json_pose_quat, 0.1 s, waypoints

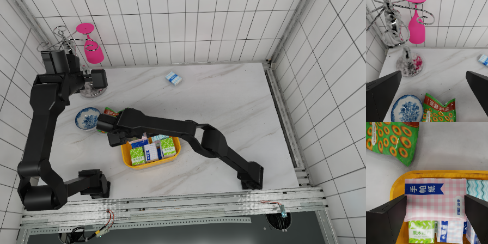R 194 152 113, 34 8 -94, 23 -97 0, 65. L 351 306 306, 79 1 -62, 1 -100 -1, 86. Camera -169 -16 893, 47 -3 -88, -6 -100 0
{"right": {"position": [0.194, 0.152, 0.113], "rotation": [0.021, -0.978, -0.113, -0.174], "gripper": 0.065}, "left": {"position": [0.351, 0.306, 0.306], "rotation": [0.007, -0.899, -0.003, -0.438], "gripper": 0.086}}

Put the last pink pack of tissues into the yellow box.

{"right": {"position": [0.194, 0.152, 0.074], "rotation": [0.024, -0.978, -0.116, -0.174], "gripper": 0.060}, "left": {"position": [0.350, 0.306, 0.306]}}
